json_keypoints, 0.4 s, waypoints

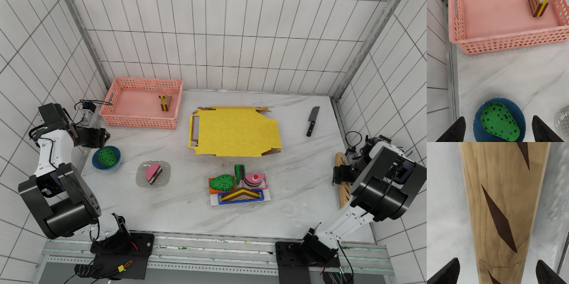R 247 -483 29, 0 -1 -100, -13 -99 1, 74. L 333 437 161, 64 -9 -77, -14 -99 -1, 74. Camera -145 0 856, 56 3 -83, 5 -100 1
{"right": {"points": [247.6, -481.9, 149.3, 253.4, -436.0, 28.9, 241.5, -529.7, 29.7]}, "left": {"points": [257.2, 446.9, 252.6, 326.8, 390.1, 160.2, 340.1, 483.1, 160.8]}}

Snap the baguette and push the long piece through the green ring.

{"right": {"points": [247.7, -482.3, 140.3, 253.8, -436.2, 19.9, 241.6, -530.5, 20.7]}, "left": {"points": [257.0, 446.8, 252.4, 326.6, 389.9, 160.0, 339.9, 483.1, 160.6]}}
